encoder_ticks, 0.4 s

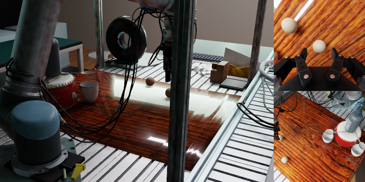R joints -20 -70 85 -106 -90 26, 620 -113 63, 0 0 -100, -71 -70 0, 65. Camera -516 -587 507, 81 45 -37, 49 -87 0
1817,1250,3015,845,1023,2345,65

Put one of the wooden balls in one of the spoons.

1817,1257,3034,821,1023,2344,64
